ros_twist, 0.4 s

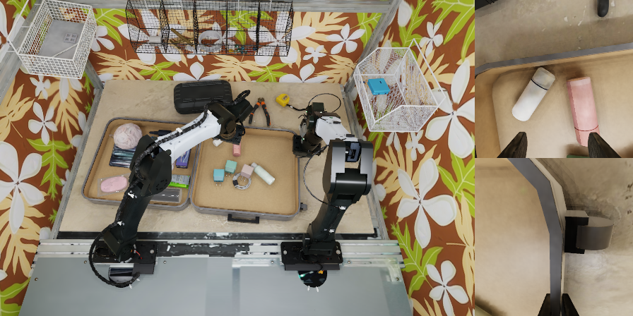R 354 -294 52, 7 15 -99, -8 -98 -15, 9. L 408 -26 98, 39 -2 -92, -22 -97 -7, 53. Camera -150 -43 958, 47 -2 -88, 0 -100 2

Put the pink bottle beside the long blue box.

right_twist: {linear: {x: 0.000, y: 0.000, z: 0.000}, angular: {x: 0.00, y: 0.00, z: 0.00}}
right_gripper: {position: 0.005}
left_twist: {linear: {x: -0.005, y: -0.033, z: -0.002}, angular: {x: -0.09, y: -0.07, z: 0.17}}
left_gripper: {position: 0.059}
